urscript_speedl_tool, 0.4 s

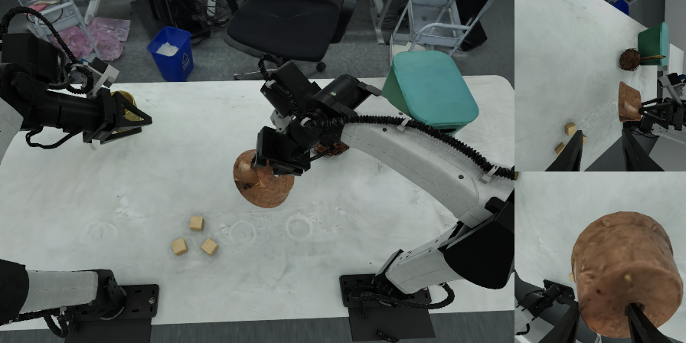R 21 535 293, -43 90 4, 90 43 -4, 49. L -228 469 351, 67 68 31, 72 -69 -3, 40. Camera 728, 1 89 47, 100 -1 0

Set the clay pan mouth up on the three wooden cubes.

speedl(in_tool([0.063, 0.015, -0.005, 0.61, 0.02, 0.12]), a=5) # right
rq_move(237) # right
speedl(in_tool([0.001, 0.051, 0.114, -0.60, -0.11, -0.22]), a=5) # left
rq_move(147) # left
